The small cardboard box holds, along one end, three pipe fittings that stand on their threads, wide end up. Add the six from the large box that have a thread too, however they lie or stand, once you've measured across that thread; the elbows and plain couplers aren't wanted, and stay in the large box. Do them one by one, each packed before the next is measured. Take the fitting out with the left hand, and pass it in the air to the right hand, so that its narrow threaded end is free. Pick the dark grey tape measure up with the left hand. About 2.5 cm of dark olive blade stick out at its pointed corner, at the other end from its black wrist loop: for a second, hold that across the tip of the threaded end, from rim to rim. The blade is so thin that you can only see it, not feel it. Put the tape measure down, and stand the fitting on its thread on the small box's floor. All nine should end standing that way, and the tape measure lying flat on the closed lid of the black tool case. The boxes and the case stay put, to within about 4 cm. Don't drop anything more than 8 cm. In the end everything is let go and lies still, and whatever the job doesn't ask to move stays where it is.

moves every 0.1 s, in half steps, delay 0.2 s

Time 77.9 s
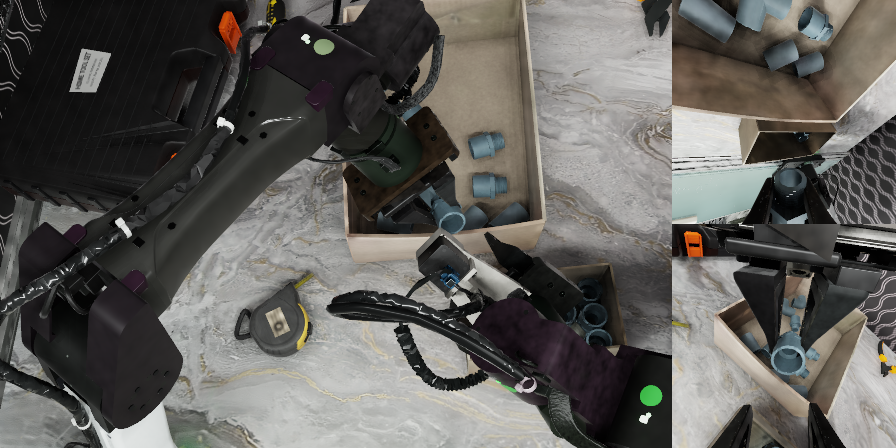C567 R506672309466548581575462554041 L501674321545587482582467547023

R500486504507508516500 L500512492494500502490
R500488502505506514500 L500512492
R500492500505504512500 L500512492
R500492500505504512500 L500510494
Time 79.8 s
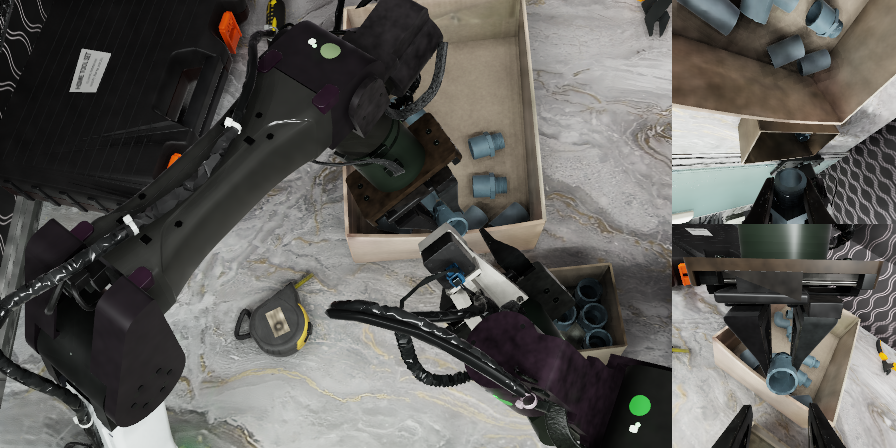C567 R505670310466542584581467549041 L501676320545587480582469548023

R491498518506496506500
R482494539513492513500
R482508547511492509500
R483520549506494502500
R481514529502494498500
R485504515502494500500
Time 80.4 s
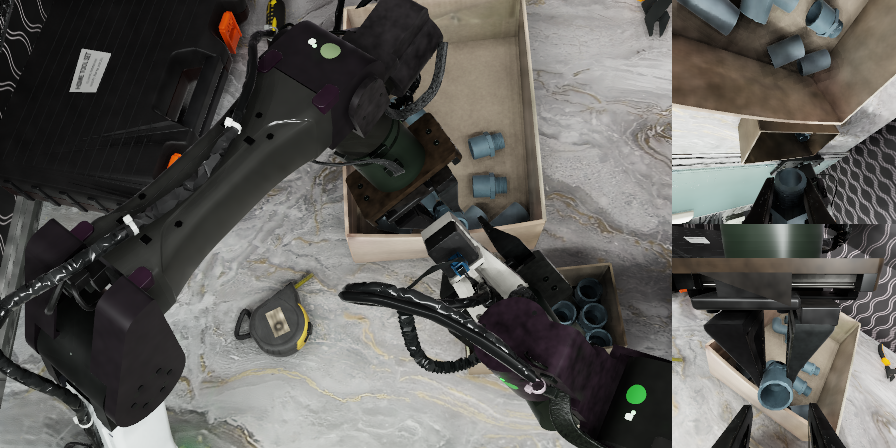C567 R505672315465539585582468548041 L501676320545587480582469548023

R486496509
R488494507
R490496507
R492498506
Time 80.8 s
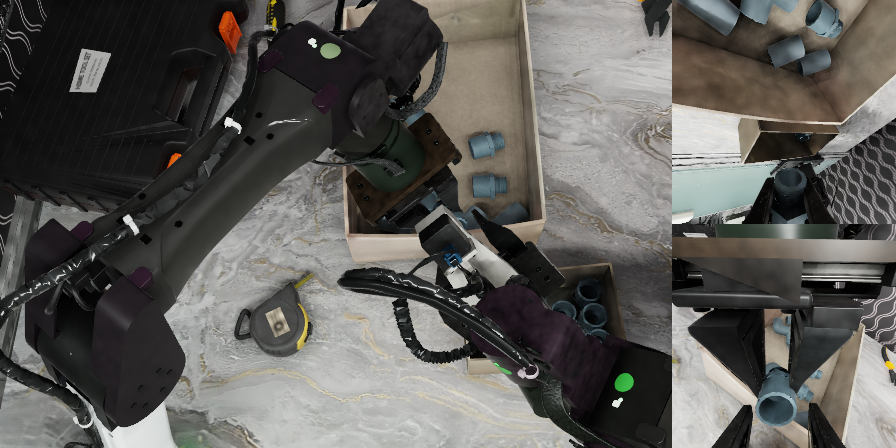C567 R504673316463539585581468549041 L501676320545587480582469548023

R494500506
R496498506
R496496504
R496494502
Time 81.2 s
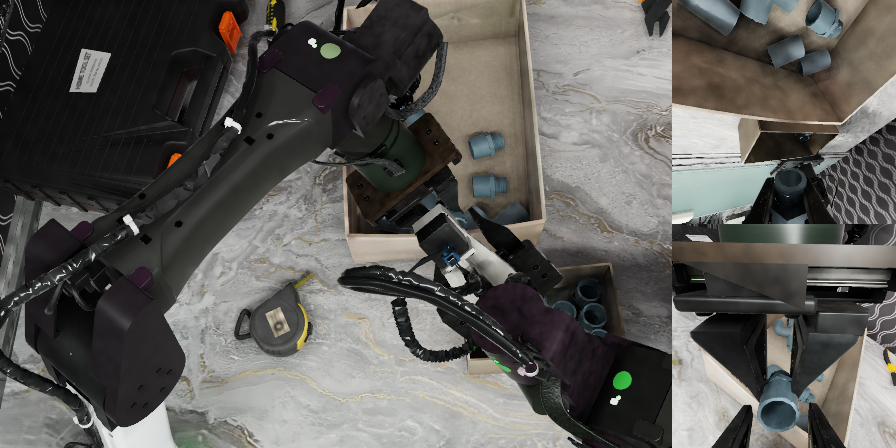C567 R503674317463539584580468550041 L501676320545587480582469548023

R496494502
R498494502
R498494502
R498496500
hold
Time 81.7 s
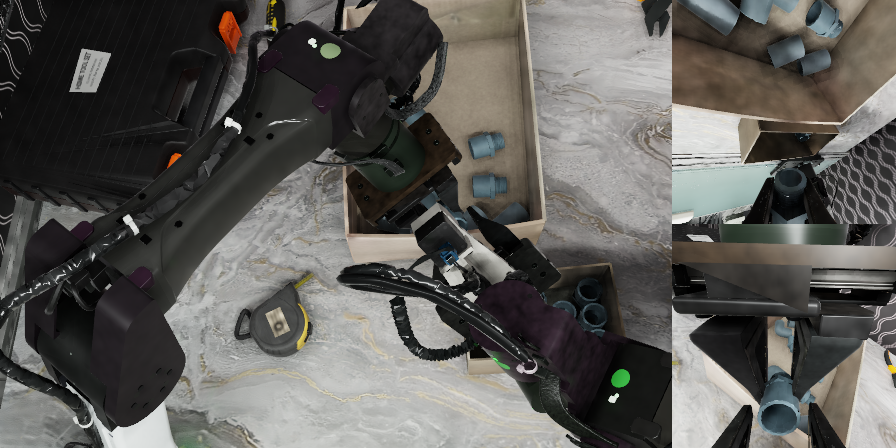C567 R503673317462538584580468551041 L501676320545587480582469548023

hold
hold
hold
R502500500500500500471
R502500500500500500471
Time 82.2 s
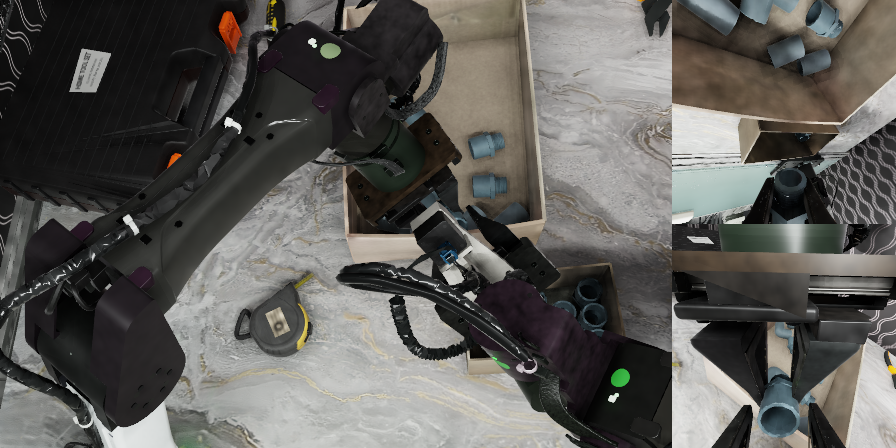C567 R503673317462538584580468551041 L501676320545587480582469548023

R502500500500500500484
R500500500500500500490
R502500500500500500490
R502500500500500500490
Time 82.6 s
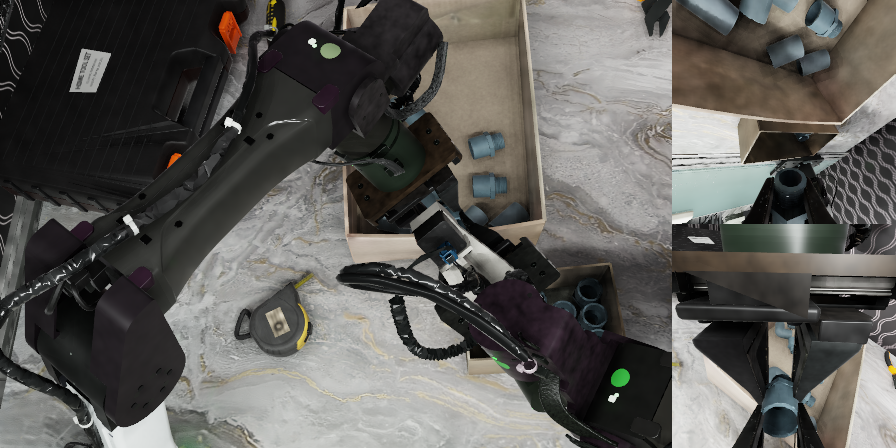C567 R503673317462538584580468551023 L501676320545587480582469548023

hold
hold
L500498500500500500527
L500498500500500500527
L500498500500500500518
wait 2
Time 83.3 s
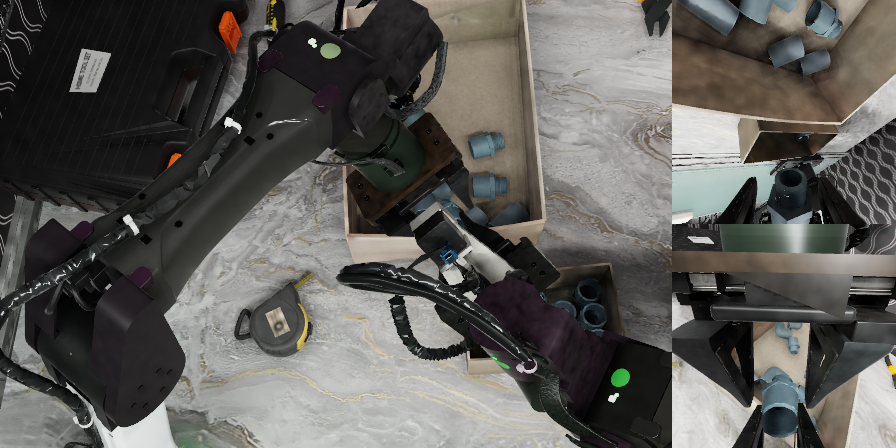C567 R503673317462538584580468551023 L501676320545587480582469548049

hold
L484484509502502502500
L467470520504504504500
L439476519530530506500
L411494519557552509500
R503528482476498495490 L391520492575574514509
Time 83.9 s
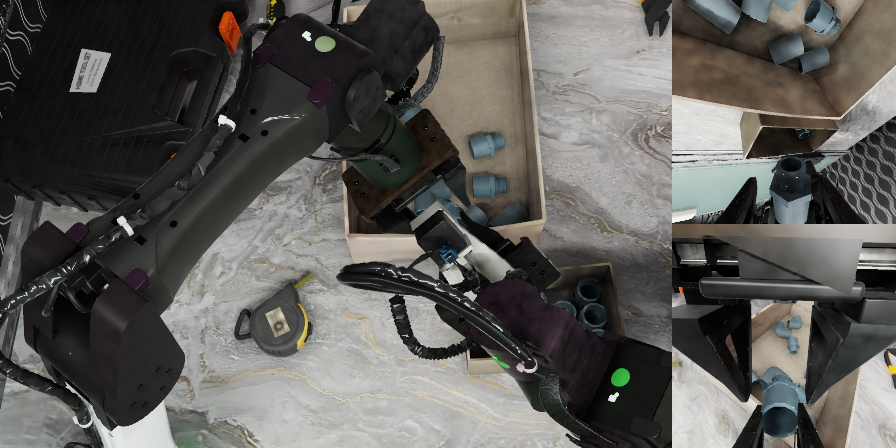C567 R503673317462538584580468551023 L499672322544588482583467545049

R508556466451496491490 L389520478589588511509
R505558448422496498490 L395520475597598509515
R501550436400498507490 L399522479598600507510
R496536430389500516490 L401528479599602509518
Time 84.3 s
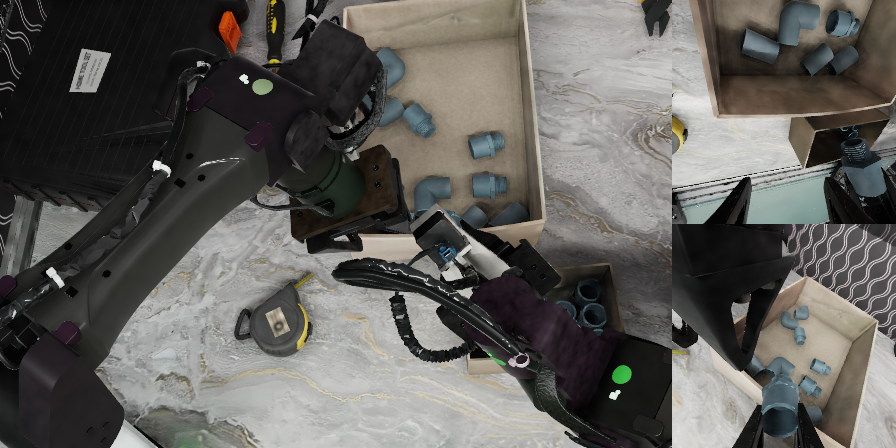C567 R502677314461555574579479558023 L478678312534594498594466493064

R494530426383502520490 L401532479597602511513
R494534424381502518490 L403542481593594511523
R492538422379502516490 L407554481587586513516
R494534424379500514490 L425562486569568510509
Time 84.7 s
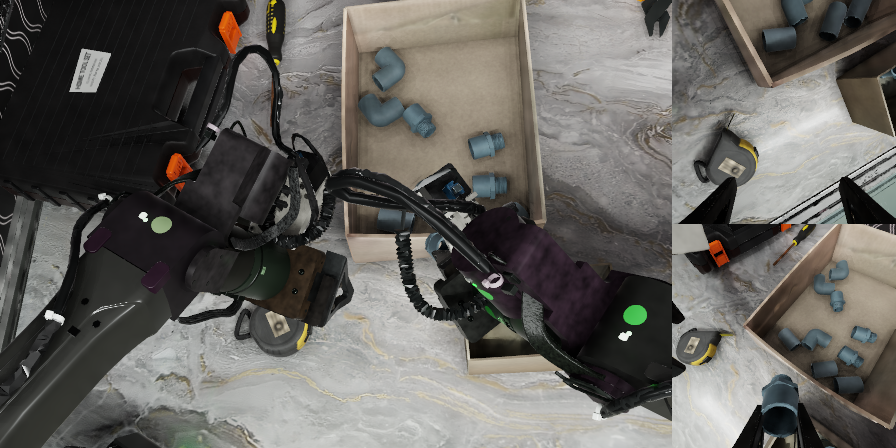C567 R500674311452574547580514559023 L462685304535592517582479446086

R492524426381502516490 L443562491553554509500
R495516436389502516490 L468544502536538504500
R495514442395504516490 L484532505526528501500
R498516454410504511490 L501510512520520497500
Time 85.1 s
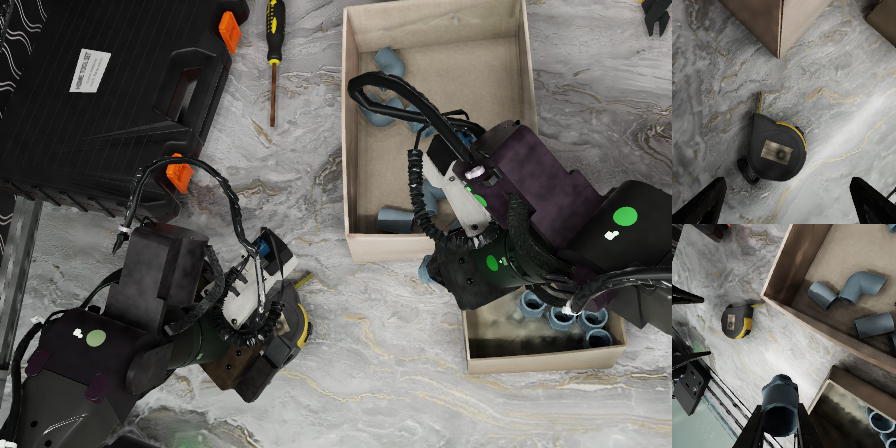C567 R499676307445583508578548540023 L448697298536589529566498425094

R498516464424504506490 L507500514516514497500
R500516470442502501490 L509496514514508495500
R501512476456502498490 L507496512510504495500
R503510476470502498490 L507498510510504495500
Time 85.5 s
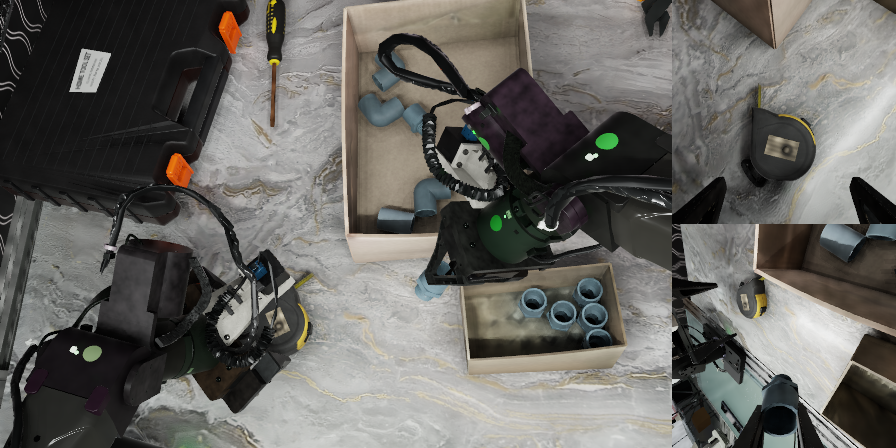C567 R499678306441578482576562518023 L448699298537587531561502421094

R503506478478500497490 L507498510508504496500
R503506480482500497490 L504498508506502498500
R503506482484500497490 L502498506
R503508484484500497490 L502498504
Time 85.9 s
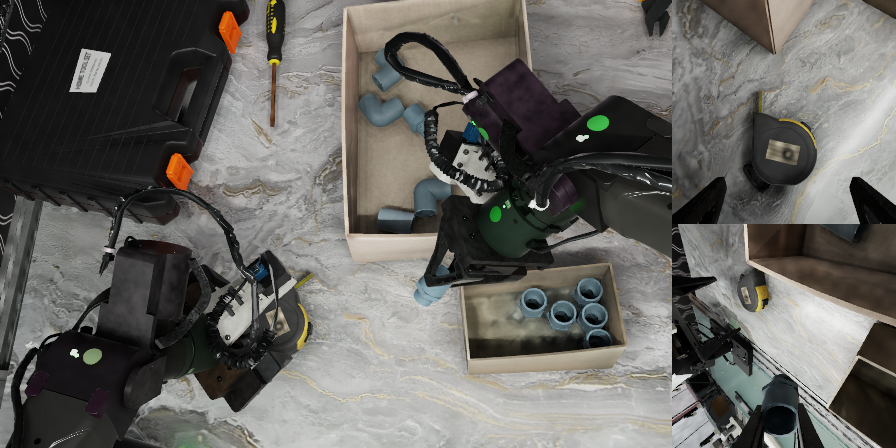C567 R499678305440577477576564514023 L448698299539586533560504420094

R503508484486500497490
R503508488488500497490
R502504492492500496490
R500502496
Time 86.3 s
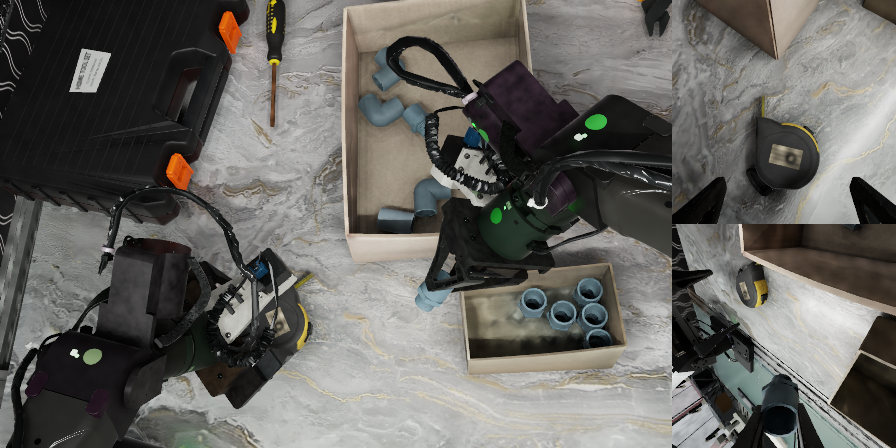C567 R499679304441576474577563511023 L448698300539585534560504420094

hold
hold
hold
hold
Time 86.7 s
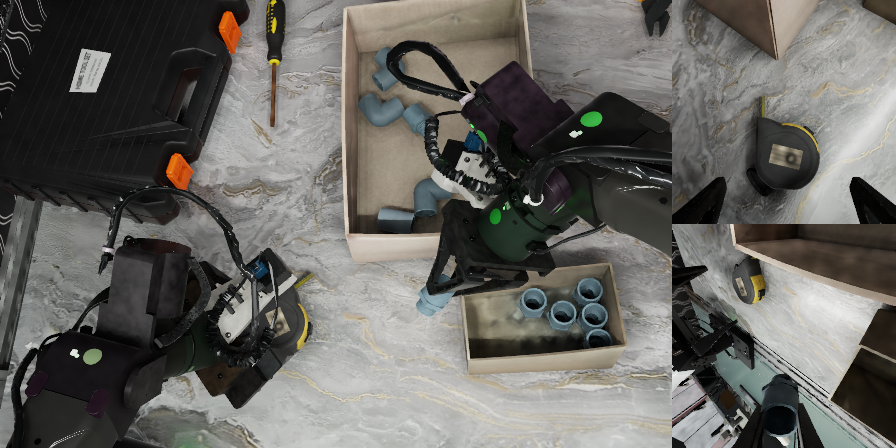C567 R499679303441576472577563509023 L448698300539585534560504420094

L503518514502498498500
L510534530506498498500
L514558529500496500500
L518568529494496500500
L513556523494496502500
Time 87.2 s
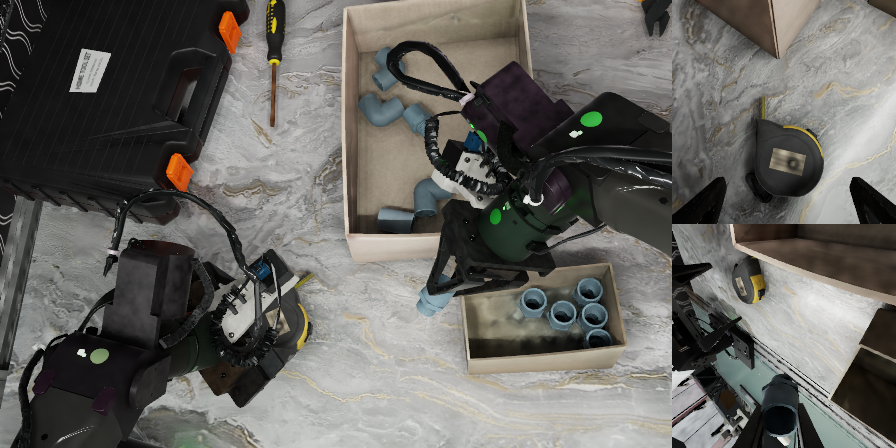C567 R499679303441576472577563509023 L449704301539586533560503420094

L509542518494496504500
L507516518
L503504516
L499500512504494502500
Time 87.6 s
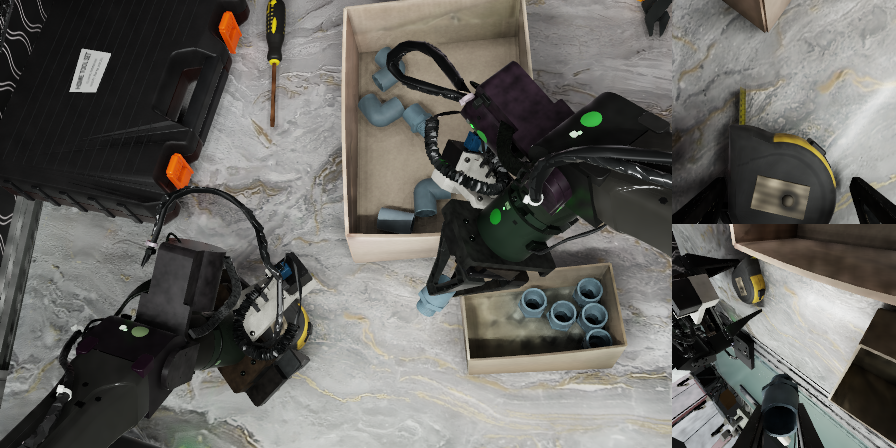C567 R499679303441576472577563509023 L451713301538589526559498420094

L496500508
L496502506
L496502504
L496502504
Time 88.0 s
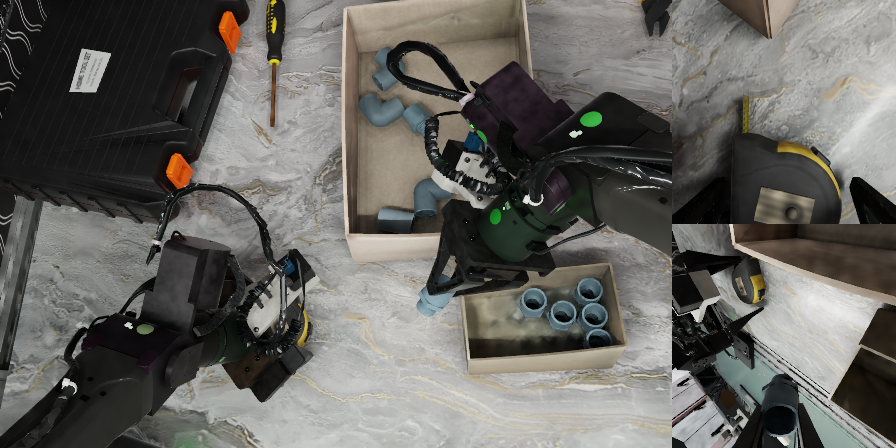C567 R499679303441576472577563509023 L451712302538588528561499421094

hold
hold
hold
hold
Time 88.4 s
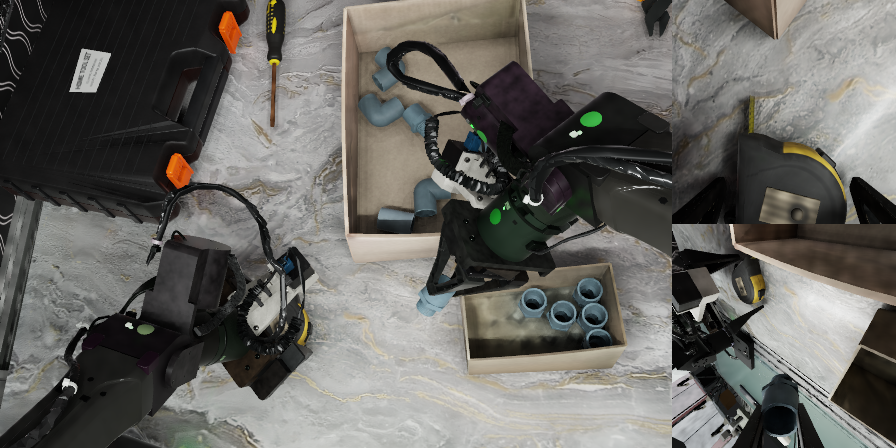C567 R499679303441576472577563509023 L451712303537588529561500421094

hold
L500500498498502500460
L500500498500502500460
L502500500500502500472
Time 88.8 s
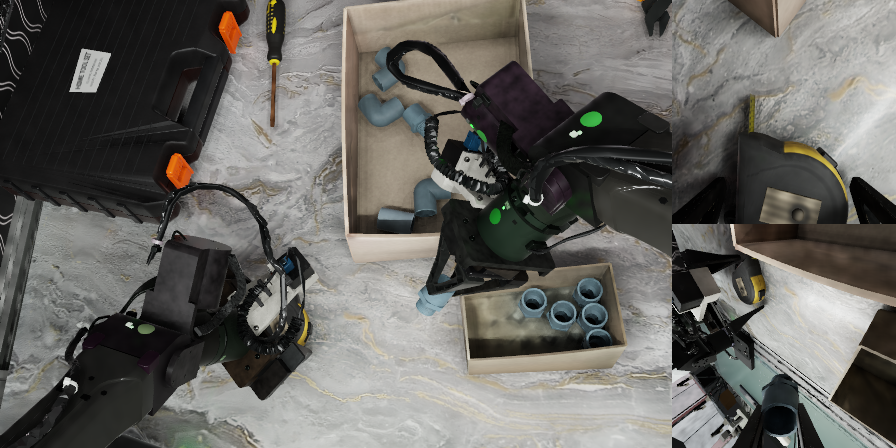C567 R499679303441576472577563509023 L451713303536589528561500421072

L502498500500502500481
L500498500500500500481
L500498500500500500481
L490482501509510516490
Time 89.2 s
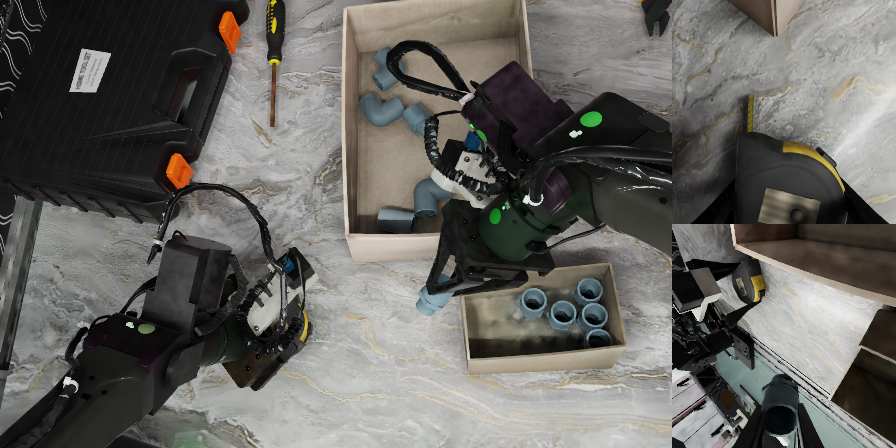C567 R499679303441576472577563509023 L451713303537589528561500421068

L478466499518518529490
L486444505541536550490
L499426516561552561490
L523420519573566564490
L533422520578568566490
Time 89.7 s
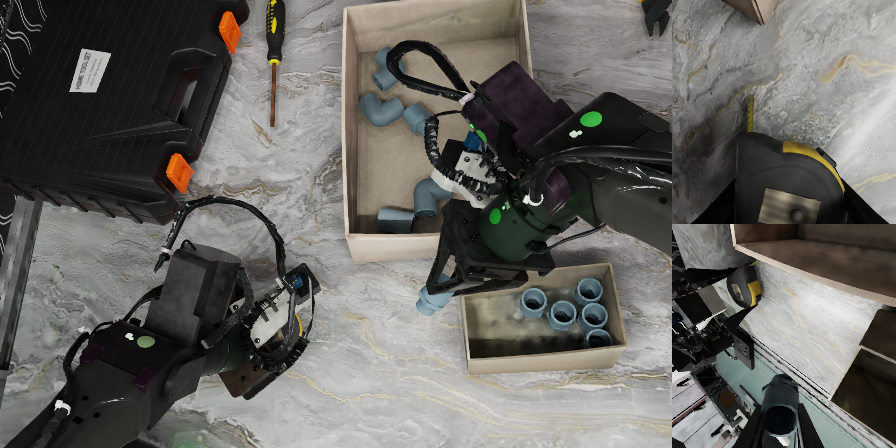C567 R499679303441576472577563509023 L450709300526590534545520413068

L543428512577570564490
L551428509579572560490
R488512495500500502490 L555426509575572552490
R475526489502500504490 L560430505573570546490
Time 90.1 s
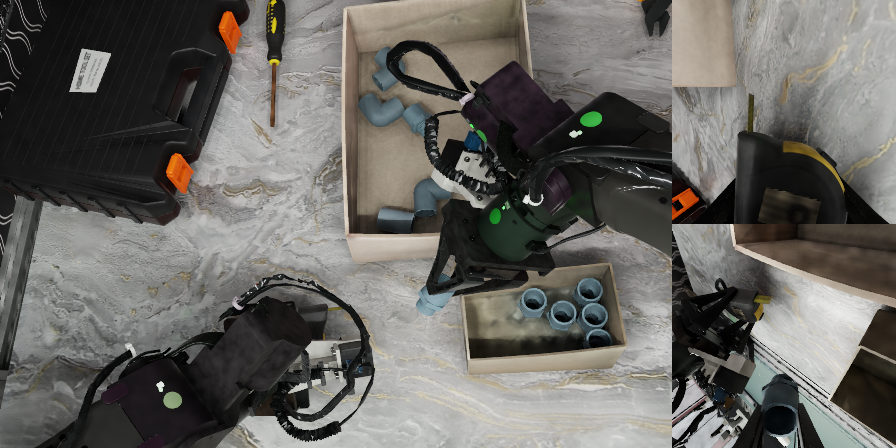C567 R499679303441576472577563509023 L458703296519583552491555417068

R475534483500500502490 L560434507562560535490
R477536473496500500490 L560438507552552527490
R483522483 L553440515537532514490
R489512491 L547438524526518503490
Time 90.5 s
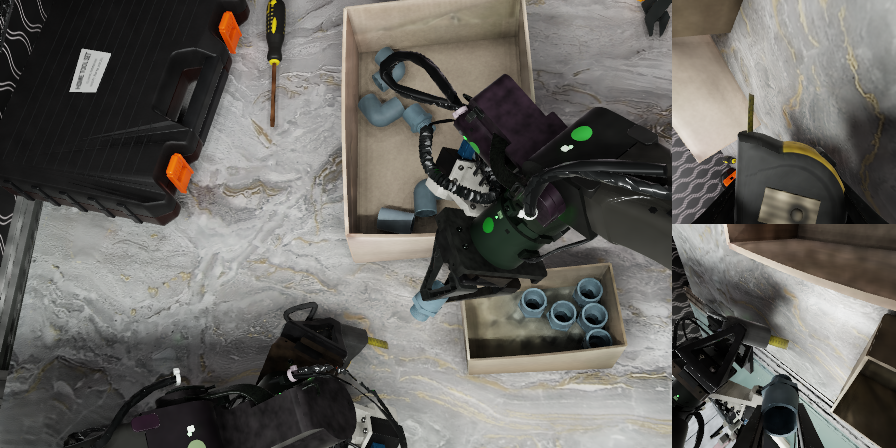C567 R496683302441576472577563509023 L466699293525573564448565446068

R494506496 L539440524520506493490
R498504494 L533444522515502489490
R500506492 L525454519513498489490
R500506492 L521458517511498489490
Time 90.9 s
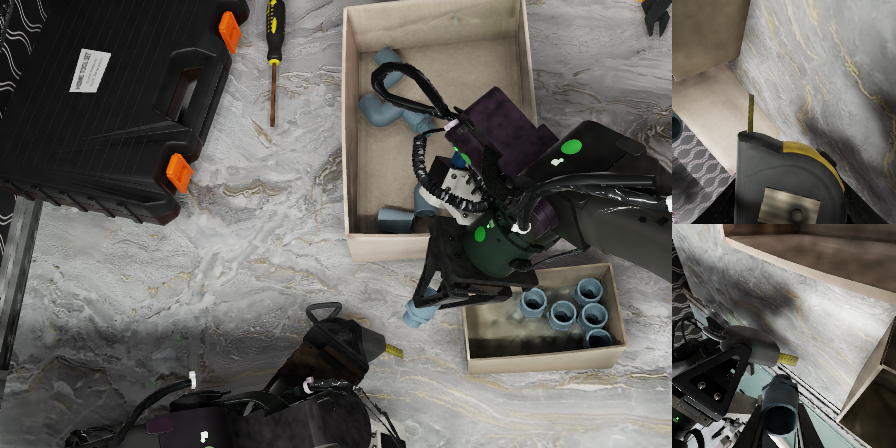C567 R495683302440575473576564509023 L470696294527571566439565455068

R500506492 L521460517511496487490
R500502494 L521458517511496487490
R500500496 L519462515511496487490
L515472509507498490490
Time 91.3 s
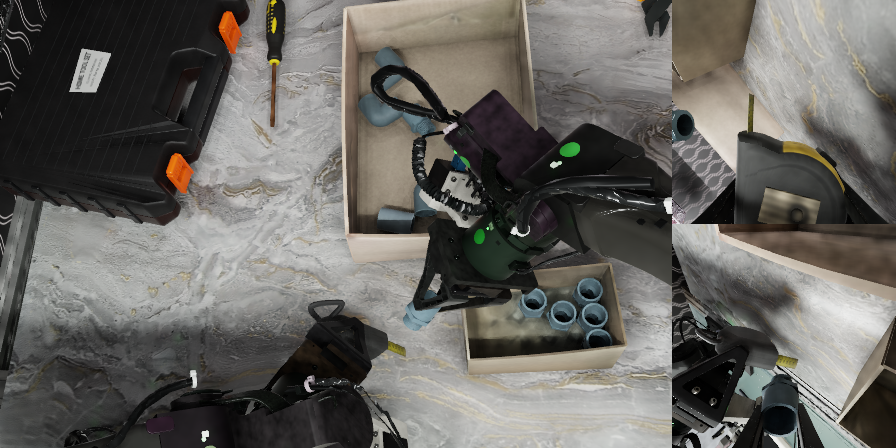C567 R495684301440575472577564508023 L471694295528568568440567456068

L506488506504498494490
L502496502
hold
hold
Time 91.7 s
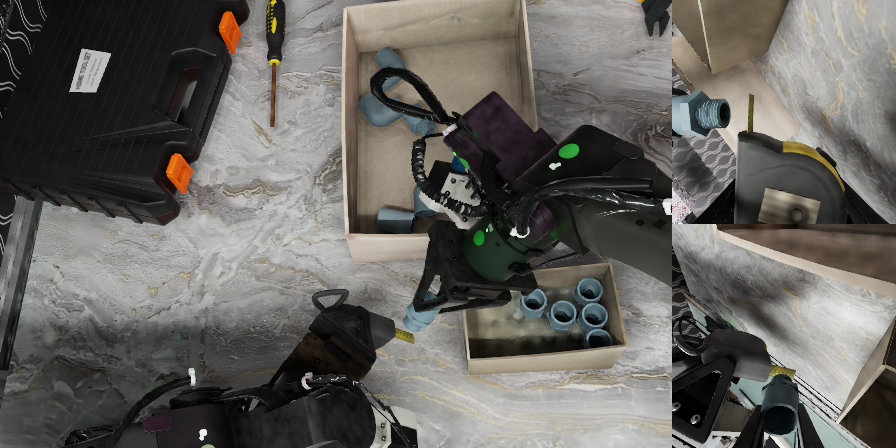C567 R495684301441575472577564508023 L472691296529566570443570457068

hold
L504494502498498498490
L508490504496494494490
L510488503496492494490
L508494504494490494490
L500506502494492498490
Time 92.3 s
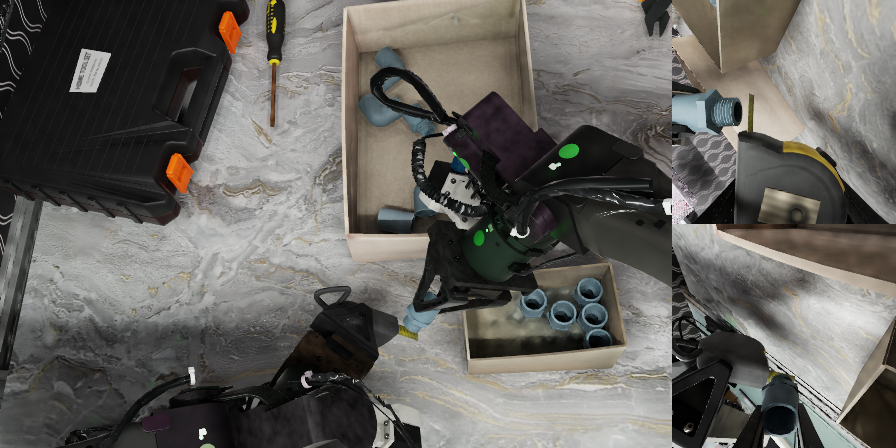C567 R495684301441575472577564508023 L474689296531564570446572457068

L494510500494494502490
L492512498494496504490
L492512498494496504490
L492512498494496504490
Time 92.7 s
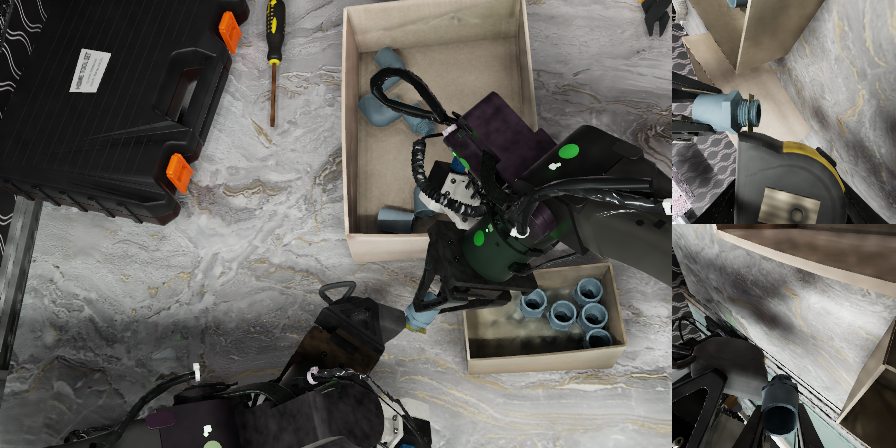C567 R495684301441575472577564508023 L475688297531564570448573456068

L492512498496496504490
L492510498
L494506500
L498504500
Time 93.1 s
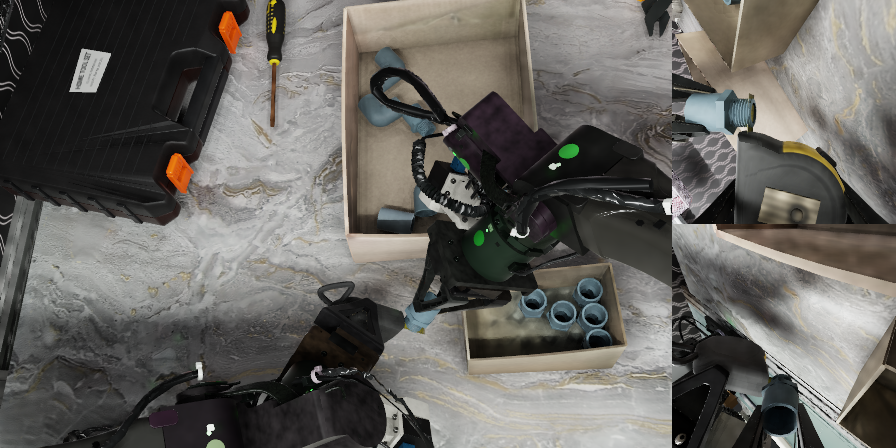C567 R495684301441575472577564508023 L475689297529566570448572454068

hold
hold
hold
hold
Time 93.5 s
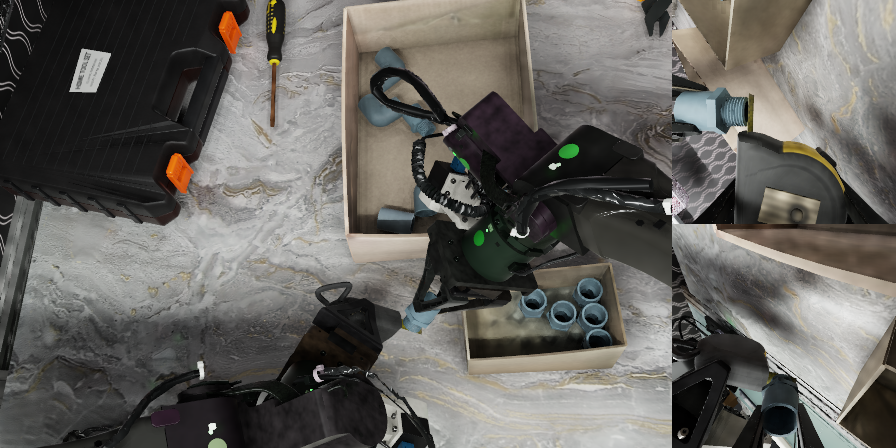C567 R495684301441575472577564508023 L474689297528566570448571453068

hold
hold
hold
hold
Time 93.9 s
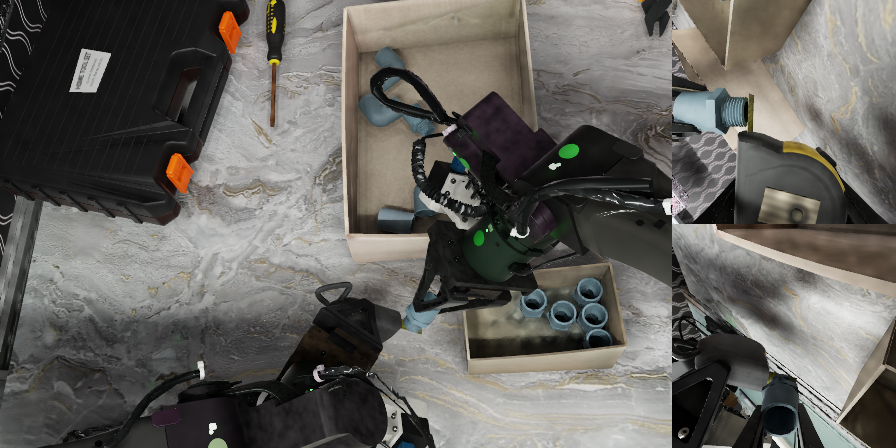C567 R495684301441575472577564508023 L474689297528566570448571453068

hold
hold
hold
hold
